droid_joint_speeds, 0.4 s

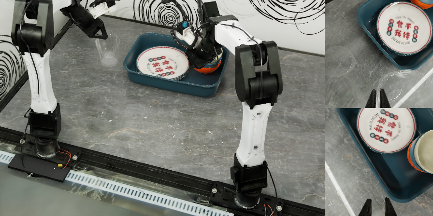R joints 32 99 83 -45 -9 -25, 346 -53 178, 32 39 -86, 85 -52 8, 16. L joints 9 99 80 -48 29 41, 407 285 169, 41 -42 -81, -63 -77 8, 6. Camera -765 -302 1089, 68 22 -70, 31 -95 0

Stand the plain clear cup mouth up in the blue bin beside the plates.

[0.05, -0.44, -0.29, -0.15, -0.22, -0.35, 0.81, -0.18, 0.06, 0.49, -0.57, 0.07, 0.27, 0.98]
